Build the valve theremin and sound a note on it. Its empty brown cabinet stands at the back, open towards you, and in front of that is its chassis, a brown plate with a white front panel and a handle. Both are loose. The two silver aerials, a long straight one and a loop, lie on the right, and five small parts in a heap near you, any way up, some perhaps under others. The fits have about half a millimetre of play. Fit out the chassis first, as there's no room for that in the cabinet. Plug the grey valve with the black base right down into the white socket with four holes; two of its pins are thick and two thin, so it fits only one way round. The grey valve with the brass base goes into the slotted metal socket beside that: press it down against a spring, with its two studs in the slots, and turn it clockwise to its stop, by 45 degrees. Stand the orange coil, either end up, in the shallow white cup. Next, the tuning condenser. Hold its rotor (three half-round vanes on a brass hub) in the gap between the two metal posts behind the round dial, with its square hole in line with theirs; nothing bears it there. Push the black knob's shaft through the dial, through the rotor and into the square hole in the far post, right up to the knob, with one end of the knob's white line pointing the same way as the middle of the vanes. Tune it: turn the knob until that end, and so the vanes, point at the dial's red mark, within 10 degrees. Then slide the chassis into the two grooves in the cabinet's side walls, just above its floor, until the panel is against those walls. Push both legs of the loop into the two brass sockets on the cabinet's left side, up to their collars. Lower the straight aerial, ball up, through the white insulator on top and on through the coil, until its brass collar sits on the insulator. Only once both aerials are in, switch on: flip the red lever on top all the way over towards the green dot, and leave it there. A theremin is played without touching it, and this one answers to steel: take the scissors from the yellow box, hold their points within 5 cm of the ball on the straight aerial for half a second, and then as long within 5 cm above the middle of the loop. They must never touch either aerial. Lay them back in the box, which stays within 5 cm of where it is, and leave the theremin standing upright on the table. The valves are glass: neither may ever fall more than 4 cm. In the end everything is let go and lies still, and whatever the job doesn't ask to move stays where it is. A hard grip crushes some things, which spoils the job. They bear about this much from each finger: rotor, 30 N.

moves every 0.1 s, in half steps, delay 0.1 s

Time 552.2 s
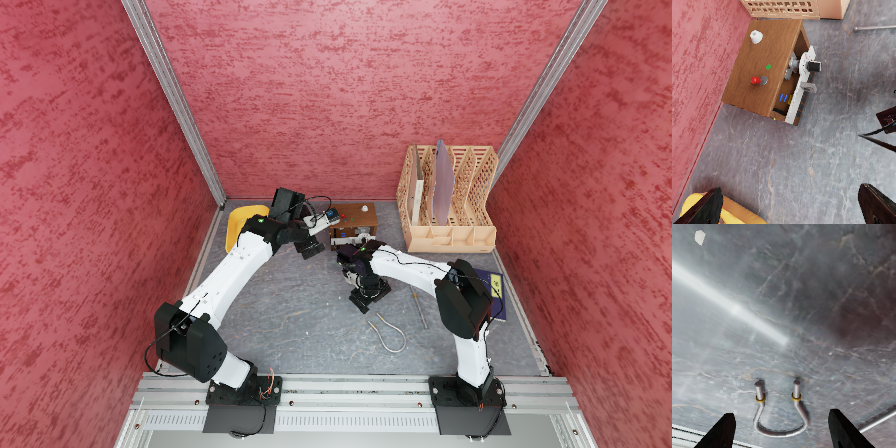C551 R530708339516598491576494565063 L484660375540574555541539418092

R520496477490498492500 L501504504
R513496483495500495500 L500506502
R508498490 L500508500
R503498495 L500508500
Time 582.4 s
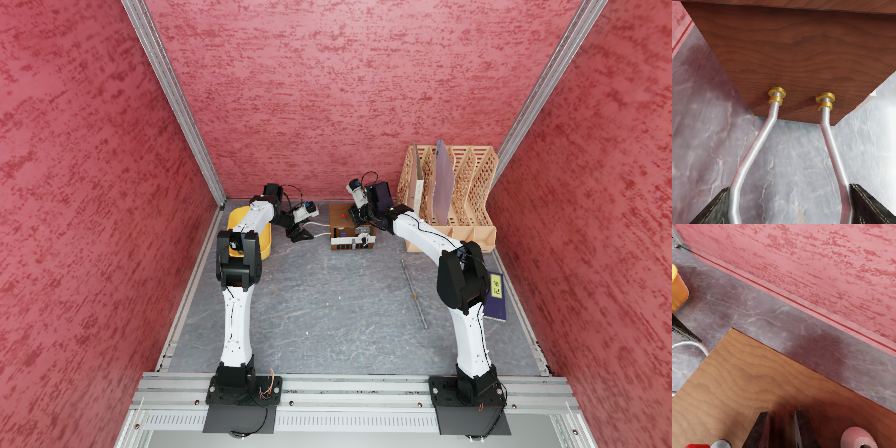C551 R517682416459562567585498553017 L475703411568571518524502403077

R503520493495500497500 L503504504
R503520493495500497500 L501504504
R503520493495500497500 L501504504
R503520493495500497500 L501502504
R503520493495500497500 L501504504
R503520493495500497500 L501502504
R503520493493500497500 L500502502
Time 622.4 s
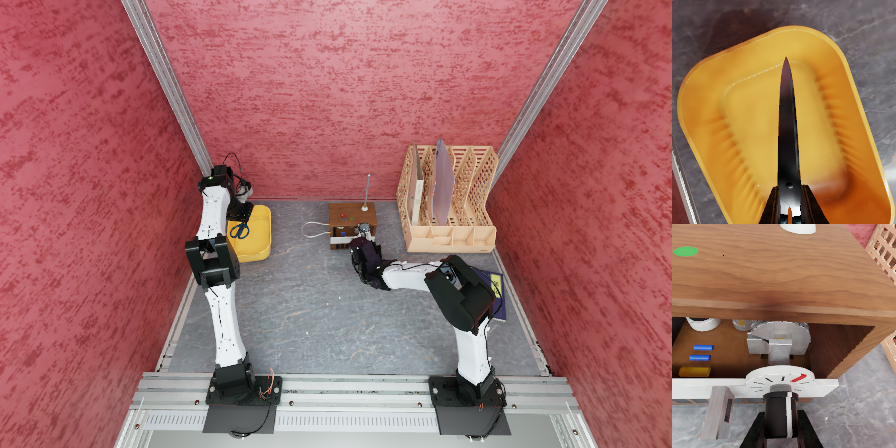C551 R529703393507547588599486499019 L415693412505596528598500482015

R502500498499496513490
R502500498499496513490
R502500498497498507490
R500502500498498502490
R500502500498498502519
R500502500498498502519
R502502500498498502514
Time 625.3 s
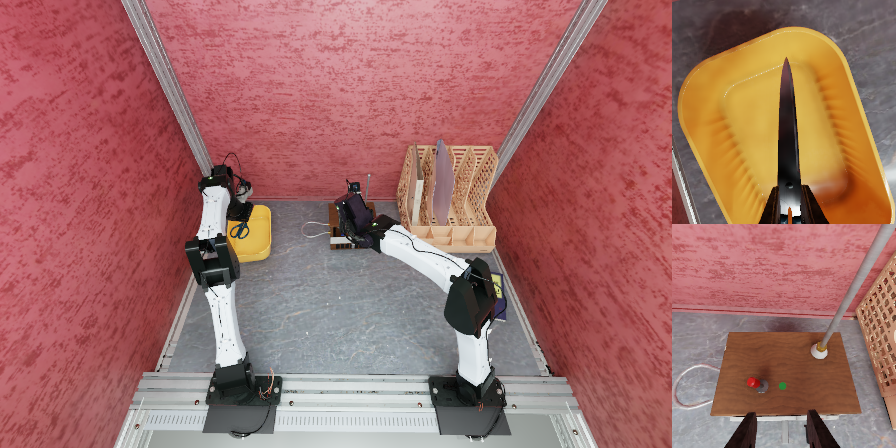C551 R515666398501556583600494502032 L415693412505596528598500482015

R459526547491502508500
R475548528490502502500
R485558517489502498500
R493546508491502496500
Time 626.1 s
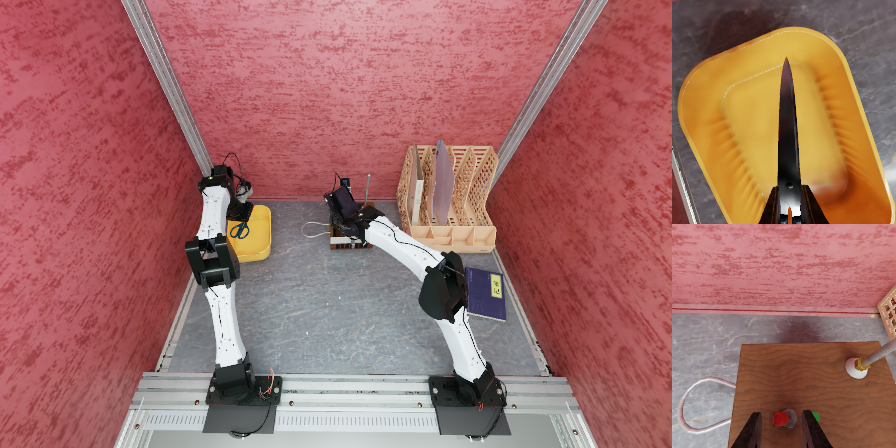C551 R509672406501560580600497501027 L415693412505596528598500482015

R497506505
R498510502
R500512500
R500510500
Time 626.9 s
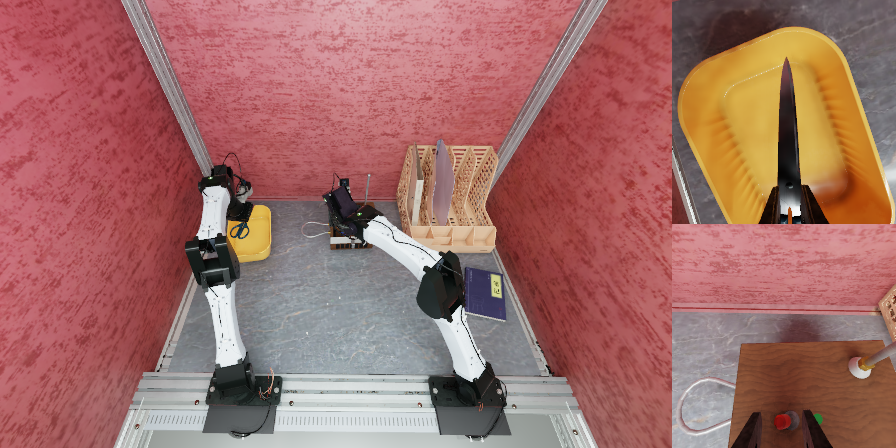C551 R508673406501560580600497501027 L415693412505596528598500482015

R500496500
R497494505505500503500
R492492510508500507500
R491504508508500507500
R495518505505498505500
R500536500
R504538497498498500500
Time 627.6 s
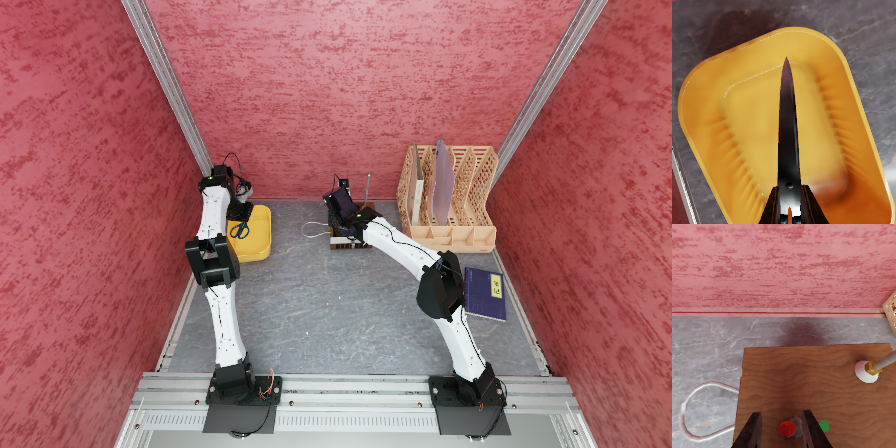C551 R508675407500559581600498501027 L415693412505596528598500482015

R508516498
R508498500
R515492501
R518484498
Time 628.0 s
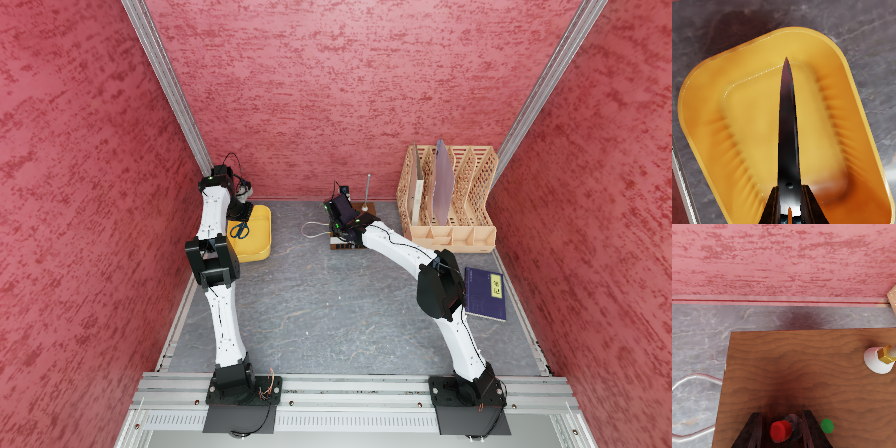C551 R508681407501561579600497501027 L415693412505596528598500482015

R524482497
R530482496
R534480497502498500500
R534480495
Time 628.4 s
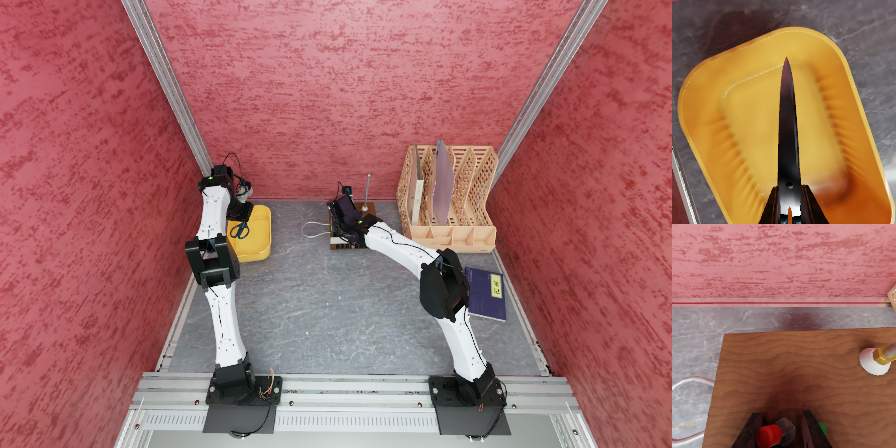C551 R510682407499560580600500501027 L415693412505596528598500482015

R538482494
R542482493501500494500
R540484494
R540484494500502492500
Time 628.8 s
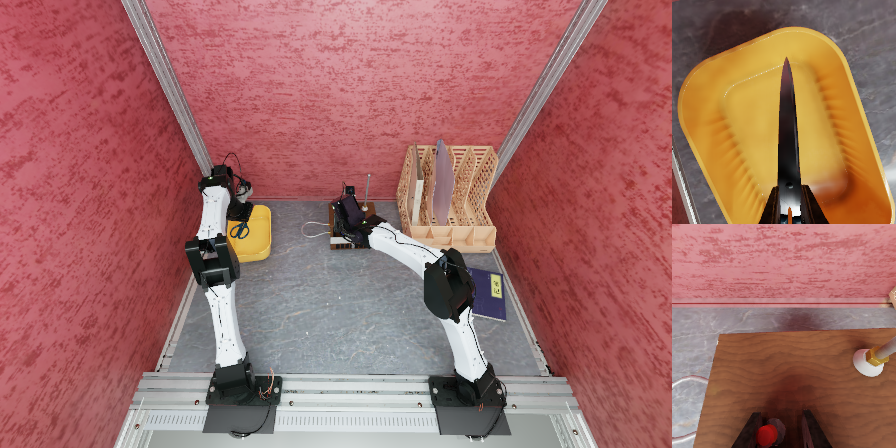C551 R512682407497560580600501502027 L415693412505596528598500482015

R539484492498504492500
R539484492498504492500
R539484492498504492500
R539484492498504492500
R537486492498506490500
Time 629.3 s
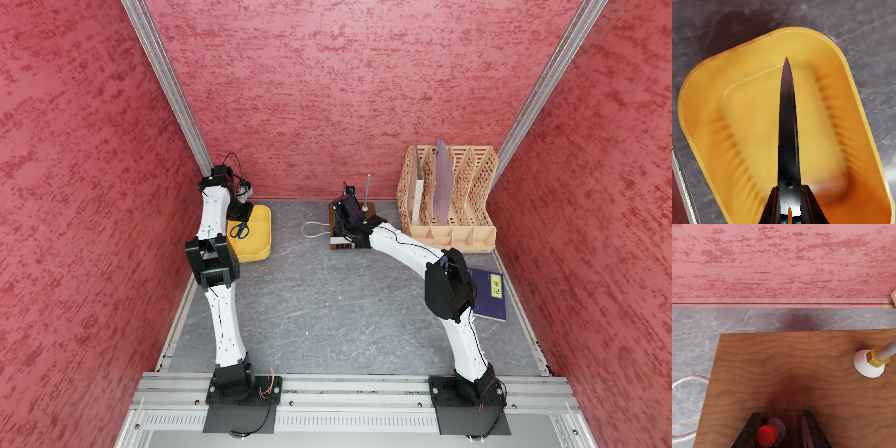C551 R512681407496560580600502503027 L415693412505596528598500482015

R533490491498506490500
R513492495500506492500
R500490498503506493500
R494490499503504493500
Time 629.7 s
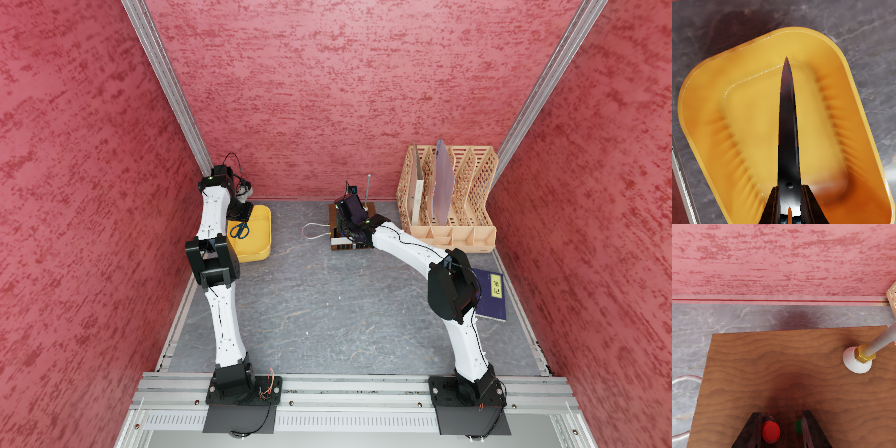C551 R514681406497561579600500503027 L415693412505596528598500482015

R490488500503504495500
R490492502505504497500
R489494504505504497500
R487496505506504499500
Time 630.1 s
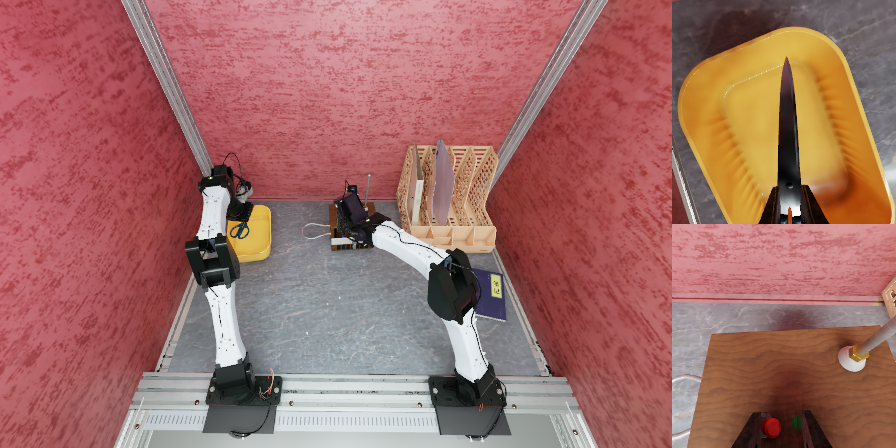C551 R514680406499562578600499503027 L415693412505596528598500482015

R487496505506504499500
R487496505506502499500
R487496505
R487498505
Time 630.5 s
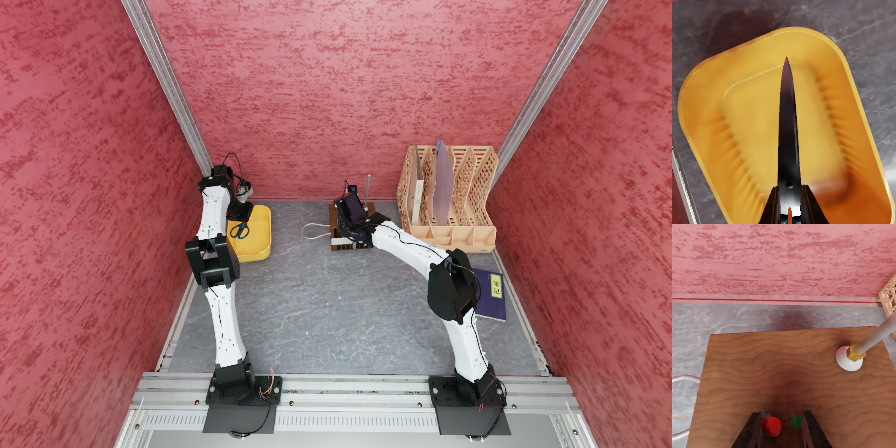C551 R515679406500562579600498502027 L415693412505596528598500482015

R485500507
R487504505
R486508503
R488510500
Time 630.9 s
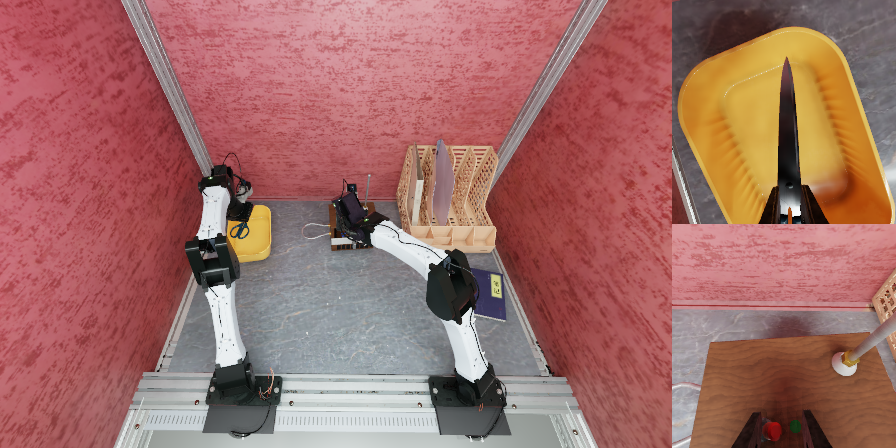C551 R514678406502560580600496500027 L415693412505596528598500482015

R490510500
R492508500
R494504499
R493504497
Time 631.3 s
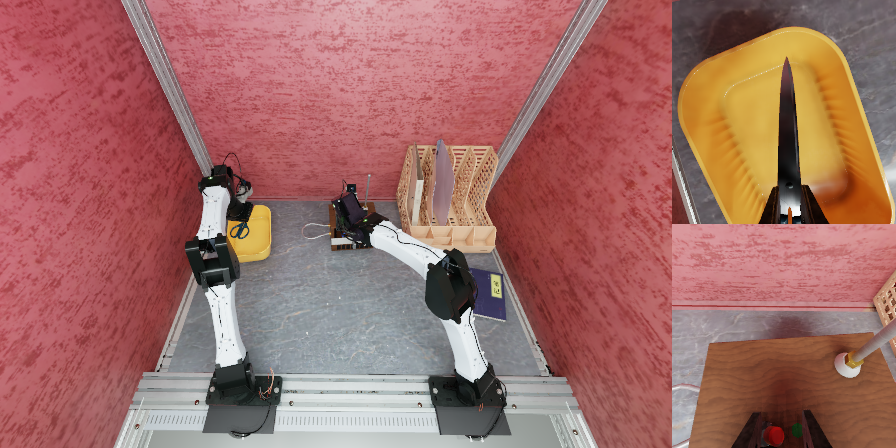C551 R514679407502559581600497500027 L415693412505596528598500482015

R493504497
R495506497
R497506496
R500504498
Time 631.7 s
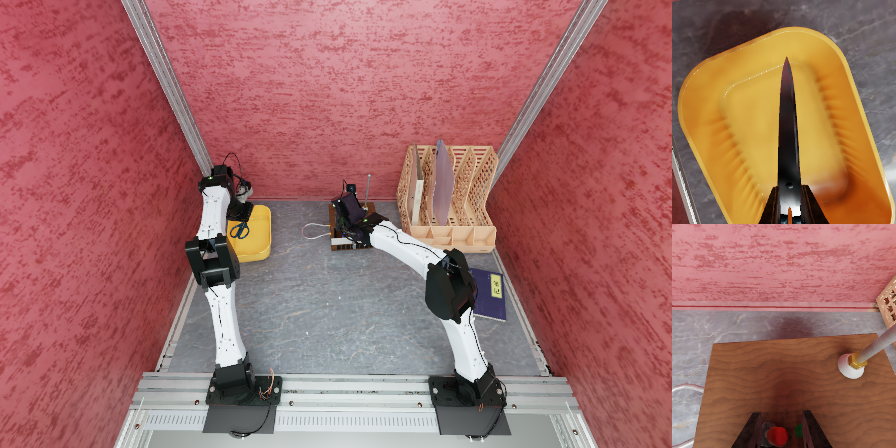C551 R513679407501559581600498501027 L415693412505596528598500482015

R500504498
R502504498
R502504498
R502504500
R502504500
R502504500
hold
R507504492493500495500 L523484522517512494490
R509504486490498492500 L548468543532526489490
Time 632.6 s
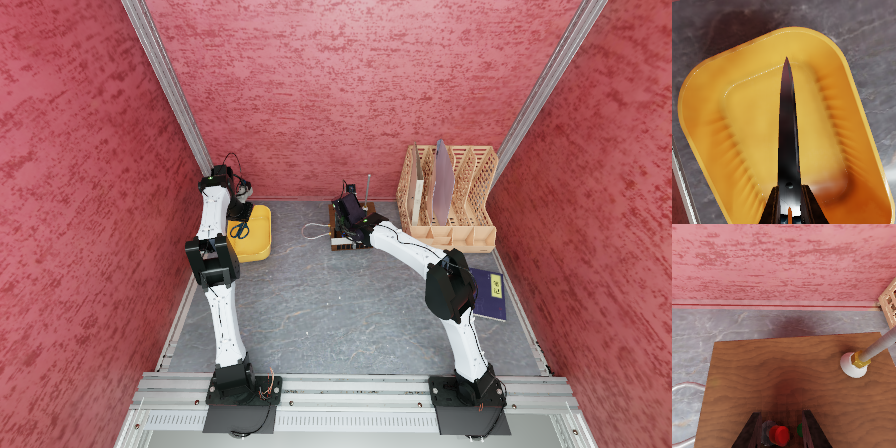C551 R513679407500560580600498501027 L415693412505596529598500482015

R509480484490494492500 L591452536541542483490
R506452489493490495500 L627424522546554478490
R531430481493486495514 L663400509552564475490
R554418474493482497514 L677388508555568472490
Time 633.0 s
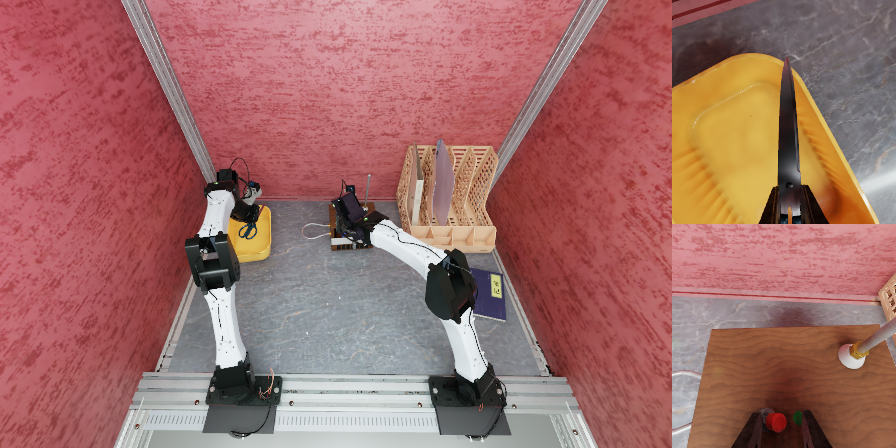C551 R514679405500564577600495504030 L425694414518591536594495466015

R601420454491482494508 L678394502555570470490
R632414440491484494500 L675406498553570471490
R641422422491482496500 L672416491551570469490
R631434413491480496500 L671416487549570469490
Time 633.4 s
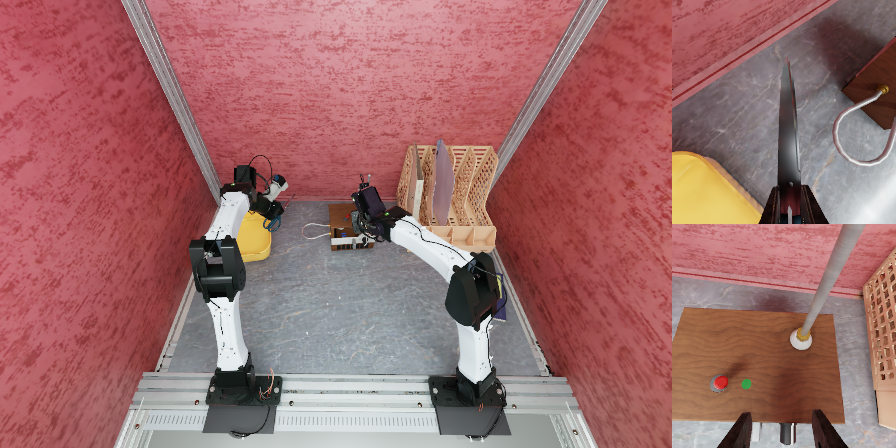C551 R529673399498570572599492511040 L451683415543578545577495436015

R618460402489478496500 L670414483549570469490
R611478395487478497500 L667410479549568469490
R603494385487478497500 L661418479543564471490
R597500380487478499500 L655428478537560472490
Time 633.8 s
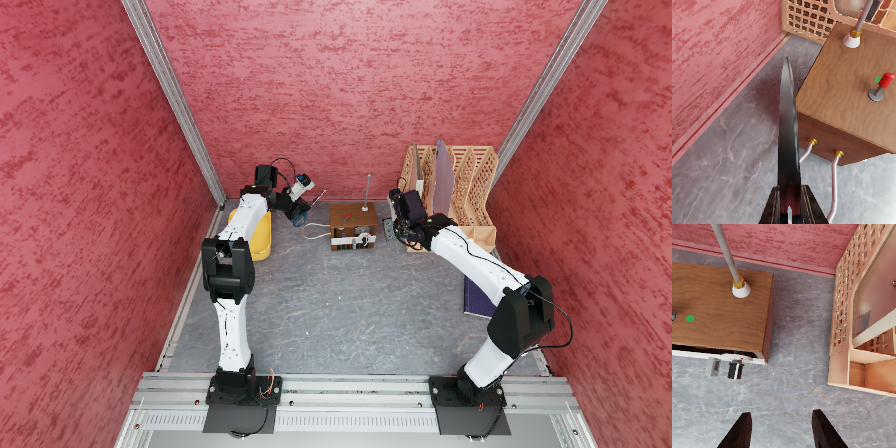C551 R550670385495575566598491518040 L476676415567563541552501414015

R586508374490478500500 L632436489530548477490
R577516371490478502500 L614454499523538481490
R567530372491478504500 L582472503514524487490
R561538371491478504500 L560476504508516490490
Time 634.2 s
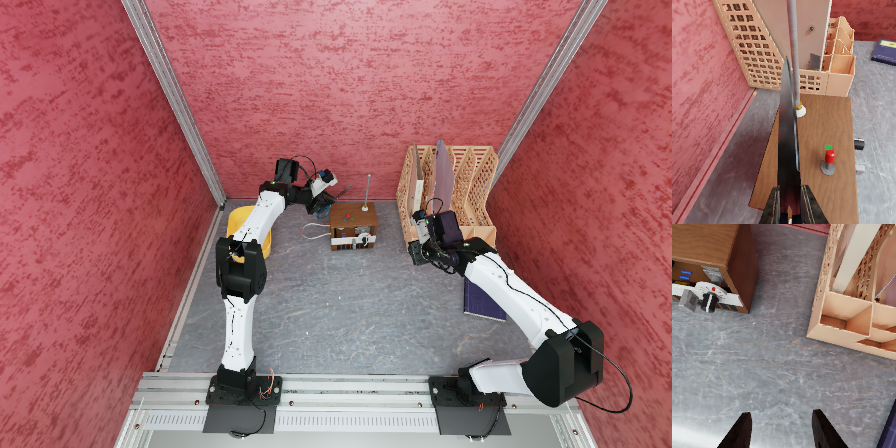C551 R566674367491579560597492525040 L497667414580550533532511406015

R553544381493484506500 L539478502507512492490
R547546390495488505500 L527478503505508493490
R530534420499492504500 L518490496501508494490
R521522443499494504500 L513504493497506496490
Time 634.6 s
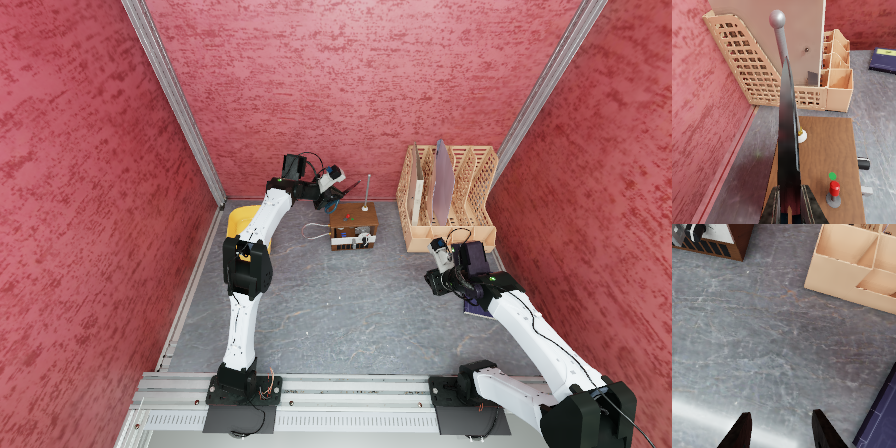C551 R577683349488582556596494529040 L502662416582546533528516405015

R506506470500494502500 L513510493495506497490
R501498484 L513512493495506497490
R498492488 L513510493495506497490
R498492488 L511510494495506497490
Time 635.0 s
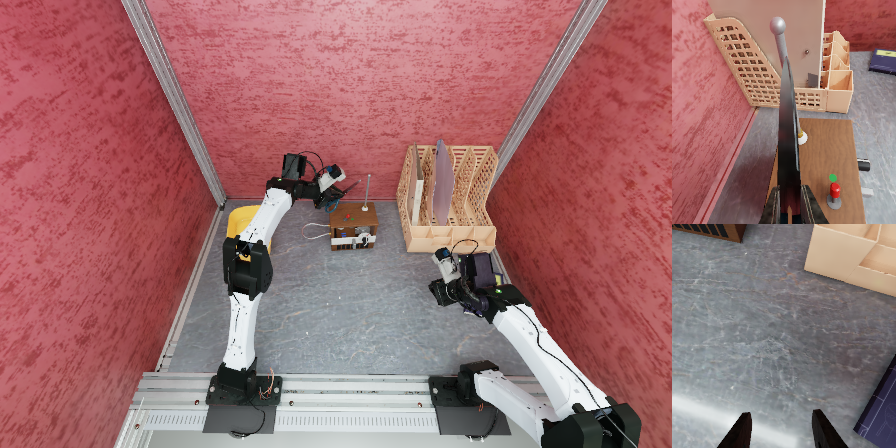C551 R579686344487582556595495530040 L502662416583546532528516405015

R498492490 L511506494495506497490
R498494490 L507502494
R499496494 L504498497
L502496498
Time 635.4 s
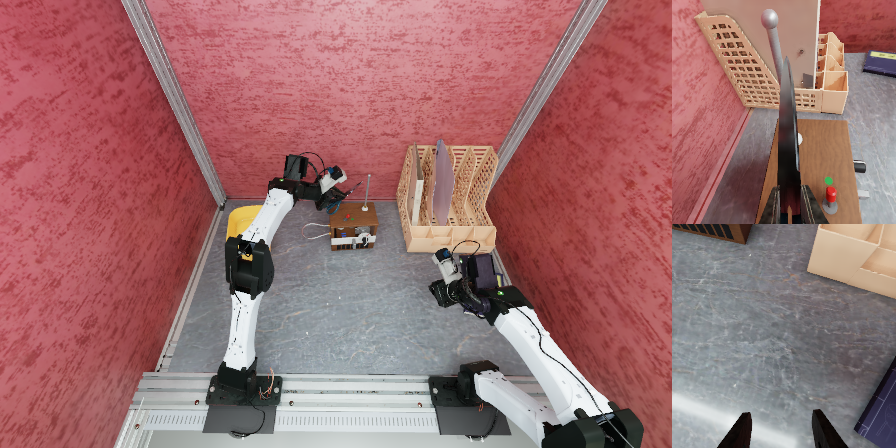C551 R578685343486581556595495531040 L504664416584546529526513404015

hold
hold
hold
hold
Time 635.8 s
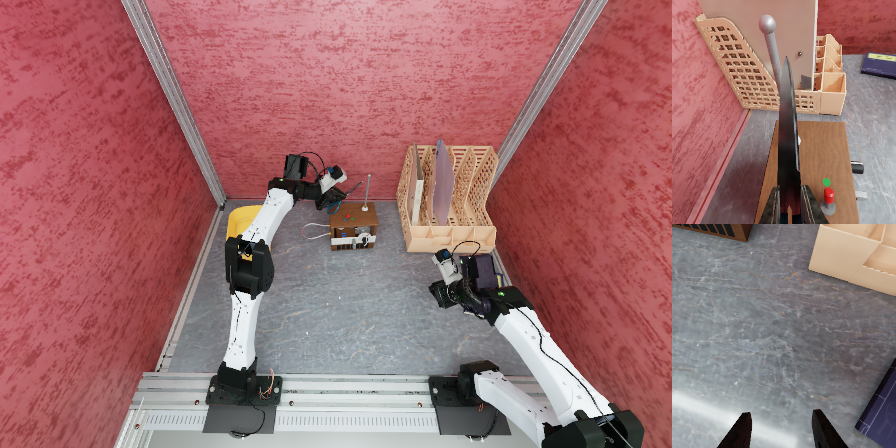C551 R578685343485582556595496531040 L504663415584545529526513404015

L480520490492494510490
L461538478482490520490
L423544465474484530490
L393542457471478537490
L358526456472470543490
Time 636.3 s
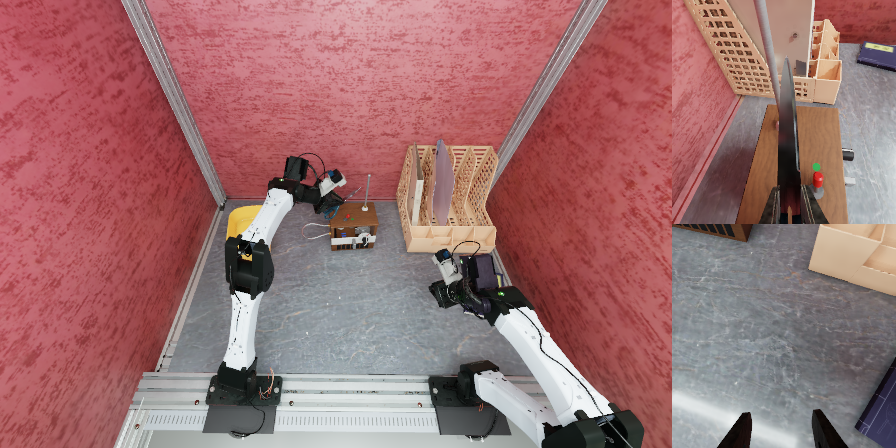C551 R578685343485582556595496531040 L501669413580554526527506404015

L334504459477462546490
L332498459478454552490
L340506456475450556490
L363532441466448560490
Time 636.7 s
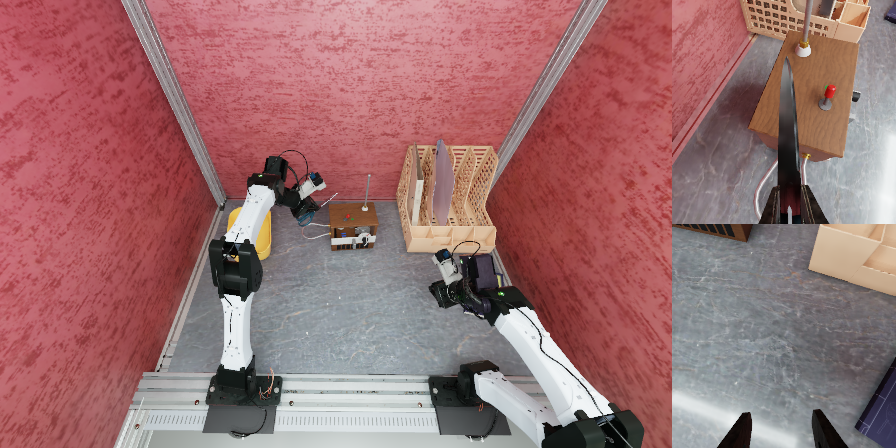C551 R578685343485582556595496531040 L479671409562572531543501410015

L379554427458444562490
L408566421457448558490
L428566421462454555490
L457552440474468542490
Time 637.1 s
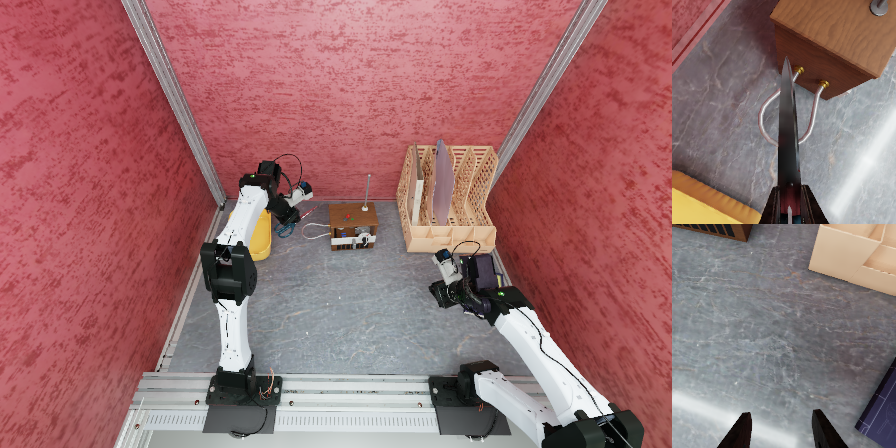C551 R578685343485582556595496531040 L464680400534591525562499422015

L473542457482476532490
L479528478492484522490
L483524489495488517490
L487524495497490513490
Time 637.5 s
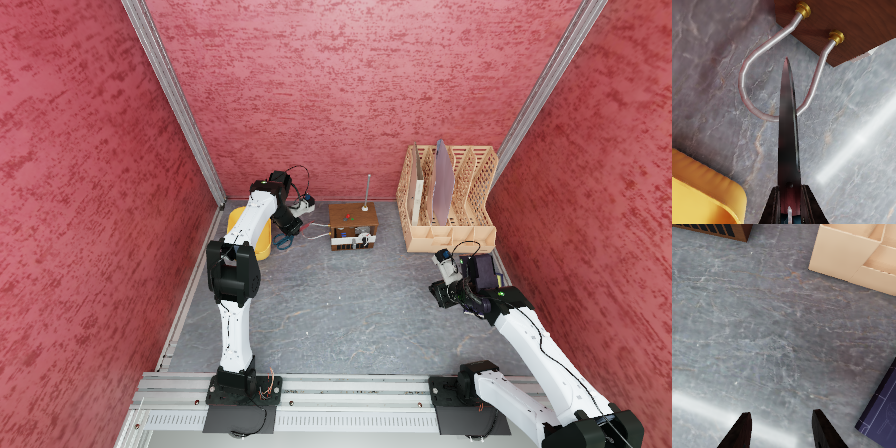C551 R578685343485582556595496531040 L463687395520597517568499427015

L491528496498494511490
L490532492496494509490
L490532490493496508490
L488522492495496507490
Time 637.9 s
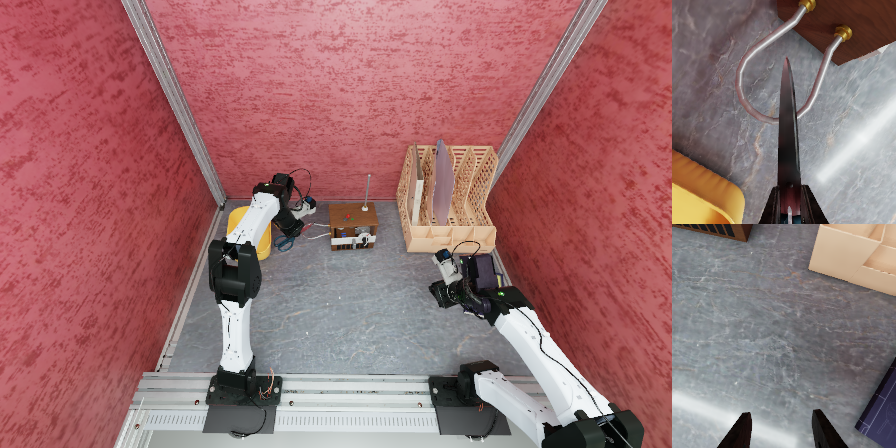C551 R578685343485582556595496531040 L464690395518597517569500428015

L487518495495496507490
L488518492495496507490
L488518490495496507490
L488516490495496507490
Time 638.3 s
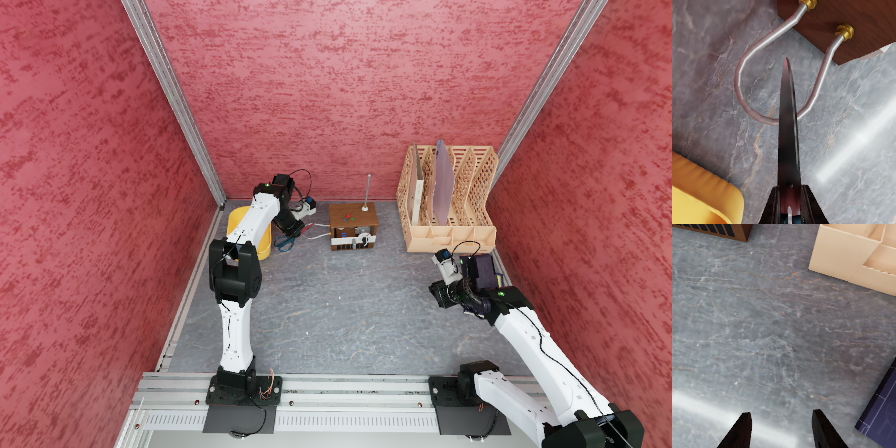C551 R578685343485582556595496531040 L464690395518597517569500428015

L486516491495496507490
L488512492495496507490
L491508494497496505490
L495504497
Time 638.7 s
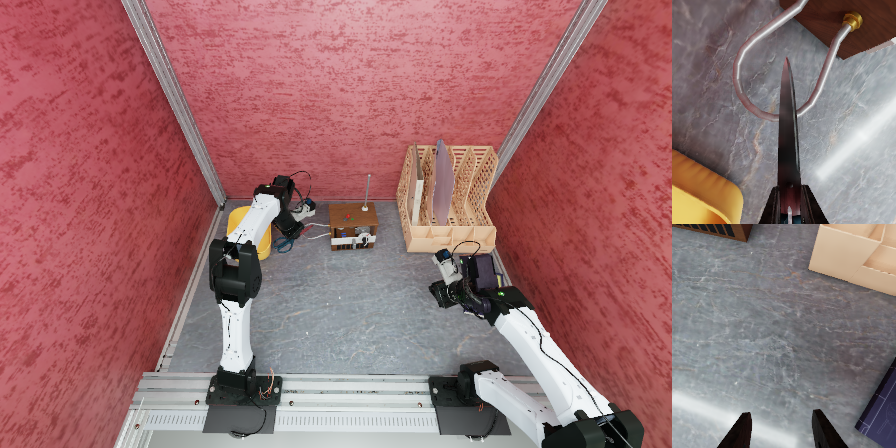C551 R578685343485582556595496531040 L463692394515597516570501429015

L497504496
hold
hold
hold
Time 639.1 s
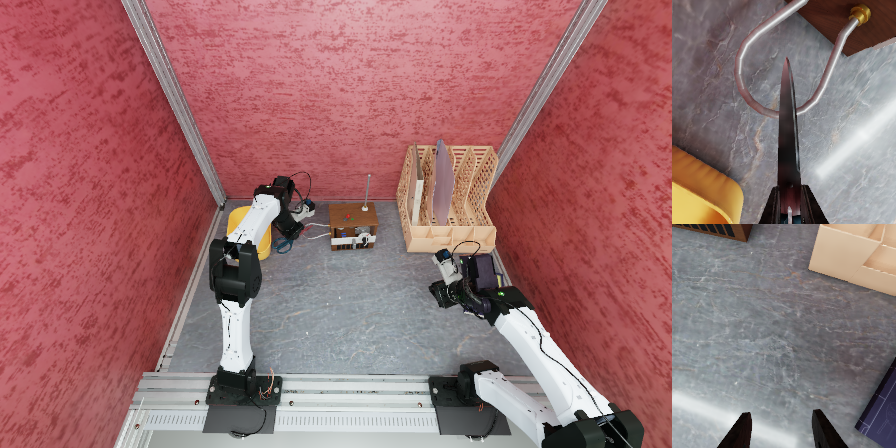C551 R578685343485582556595496531040 L462692394514598516571501430015

L487496499498494500490
L476492501498488498490
L445480522502476498490
L419468543509466496490
L385470565515454495490
L366478573517448492490
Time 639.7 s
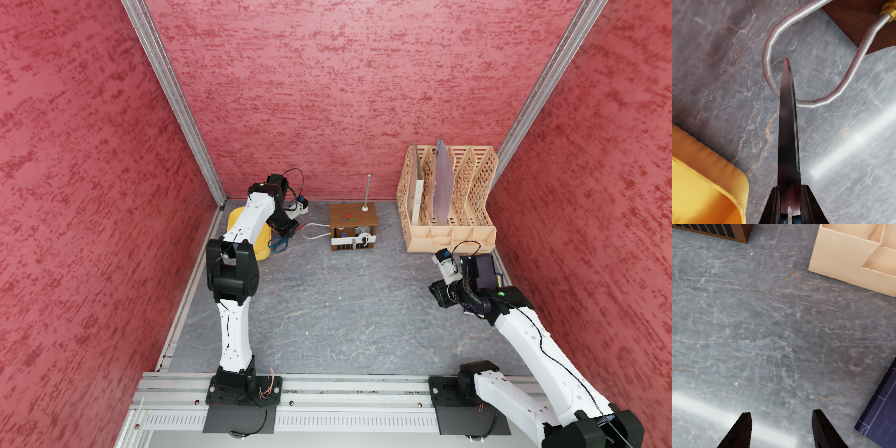C551 R578685343485582556595495531041 L455691396513598518578501438015

L356500573515446493490
L354514573513444493490
L359520580519450494490
L363516590526454497490
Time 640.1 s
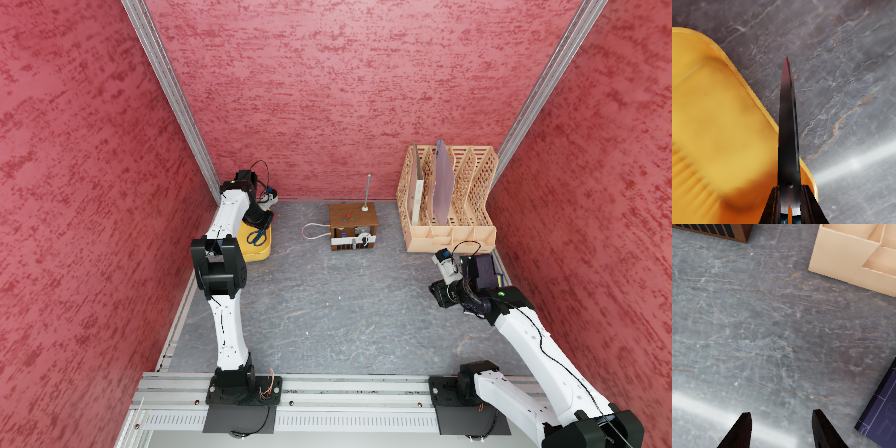C551 R578685343485582556595495531040 L432693404509597524593501463015

L391524584527466501490
L414532577527476503490
L453556549519488502490
L477576527510494500490
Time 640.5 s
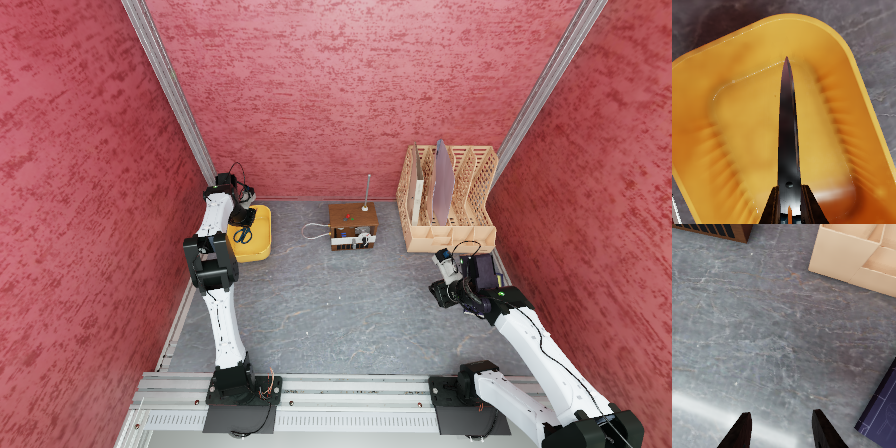C551 R578685343485582556595495531041 L415701412504594532598502481015

L491586508502498500490
L495580503500498498490
L493558508
L494540509504500499490
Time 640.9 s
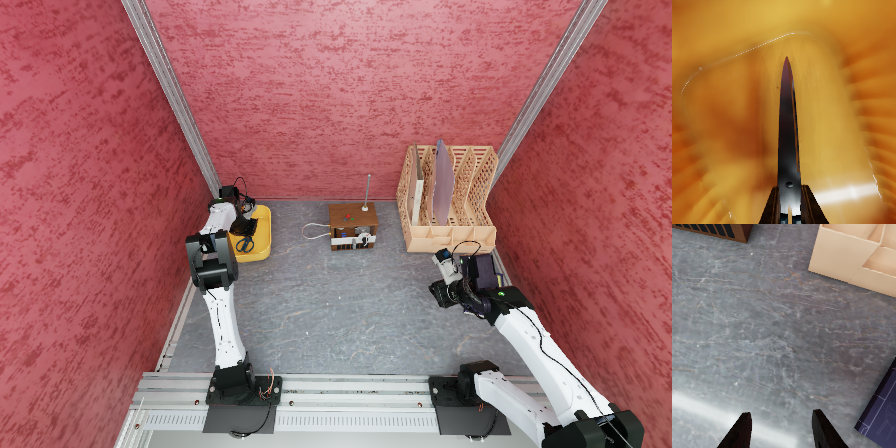C551 R578685343485582556595495531040 L415715411505596529598500483015

L495520513506500501490
L495512515506500501490
L496506511
L494504509
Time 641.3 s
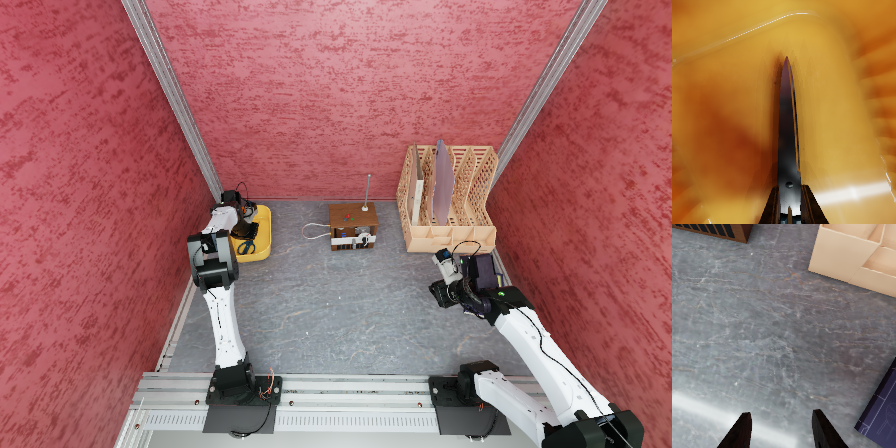C551 R578685343485582556595495531041 L415719411505596529598500483015

L493504508504500499519
L495504507504500499519
L495504507504500499515
L497504507
